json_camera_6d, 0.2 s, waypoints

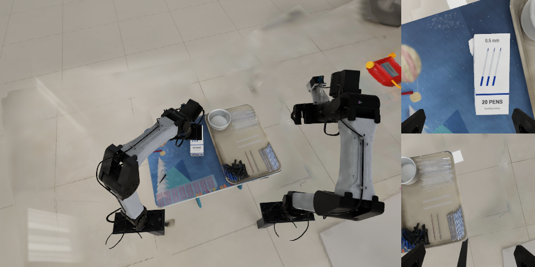R 376 -66 741, -2 0 100, 100 -7 2, 95. L -64 7 925, 2 18 98, 100 0 -2, 95. Camera 933, -2 -49 -87
{"right": {"position": [0.376, -0.066, 0.741], "rotation": [-0.066, -0.998, -0.001, 0.998, -0.066, 0.024], "gripper": 0.095}, "left": {"position": [-0.064, 0.007, 0.925], "rotation": [0.000, -0.983, 0.182, 1.000, -0.003, -0.016], "gripper": 0.095}}

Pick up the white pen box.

{"right": {"position": [0.376, -0.066, 0.741], "rotation": [-0.066, -0.998, -0.001, 0.998, -0.066, 0.024], "gripper": 0.095}, "left": {"position": [-0.041, 0.004, 0.943], "rotation": [-0.023, -0.984, 0.174, 1.000, -0.024, -0.004], "gripper": 0.095}}
